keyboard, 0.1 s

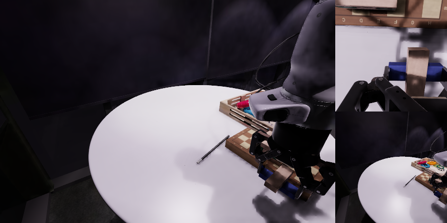R 231 322 234, 2 100 -1, 57 -2 -82, 74. Camera 387, -2 49 87, 100 4 0

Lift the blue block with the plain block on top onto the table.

> a1 f4 s1 x25
